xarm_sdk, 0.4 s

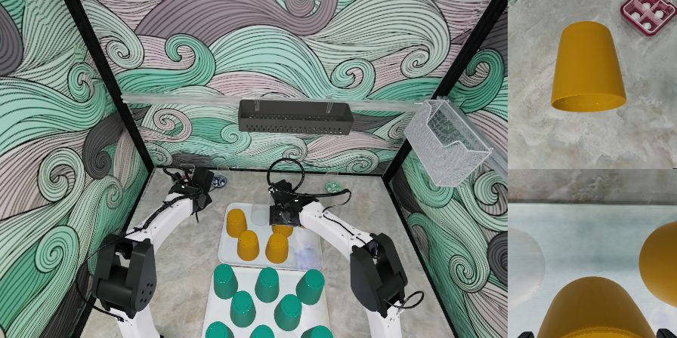R 444 -59 81, 46 1 -89, 1 -100 -1, 73. L 449 298 133, 47 43 -77, 67 -74 0, 91. Camera -46 39 852, 69 3 -72, 5 -100 1
right.set_servo_cartesian([444.4, -59.2, 81.3, -179.3, -27.2, 0.1])
right.set_gripper_position(670)
left.set_servo_cartesian([449.1, 298.5, 132.9, 179.9, -39.3, 42.3])
left.set_gripper_position(840)

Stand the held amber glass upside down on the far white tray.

right.set_servo_cartesian([441.6, -63.1, 81.4, -180.8, -26.4, 0.3])
right.set_gripper_position(294)
left.set_servo_cartesian([447.2, 300.4, 131.6, 180.9, -38.8, 41.8])
left.set_gripper_position(848)
